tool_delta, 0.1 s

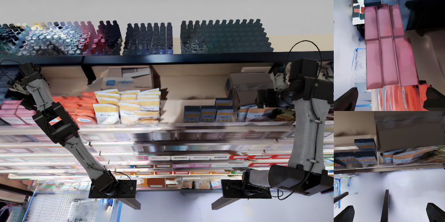R 385 618 428, 1 89 46, 100 1 -4, 92. L -675 751 544, -67 74 7, 12 2 99, 92. Camera 941, -2 84 53, 100 2 0

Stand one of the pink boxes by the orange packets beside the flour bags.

L514496511505504494500
